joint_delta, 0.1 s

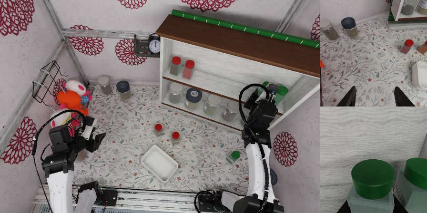R joints -14 72 68 0 12 2, 402 -437 403, 90 -43 -5, -43 -90 -1, 45. L joints 19 46 56 -53 34 28, 237 285 268, 75 -35 -56, -43 -91 -1, 57. Camera -91 -3 982, 57 2 -82, 5 -100 1

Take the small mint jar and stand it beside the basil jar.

R502500495501500497482 L500500500500500500501
